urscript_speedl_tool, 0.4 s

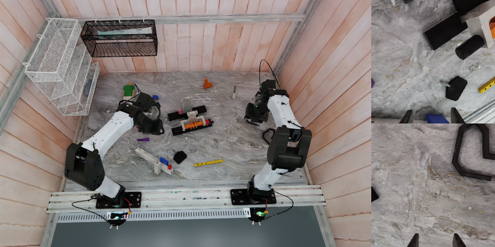R 304 851 504, -19 97 17, 94 23 -24, 34. L -133 836 427, 38 92 12, 90 -35 -25, 37. Camera 966, -1 87 49, 100 1 0

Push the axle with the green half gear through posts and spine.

speedl(in_tool([0.051, 0.161, 0.032, -0.27, 0.21, -0.95]), a=5) # right
rq_move(159) # right
speedl(in_tool([-0.056, -0.063, 0.007, 0.28, -0.33, -0.94]), a=5) # left
rq_move(137) # left
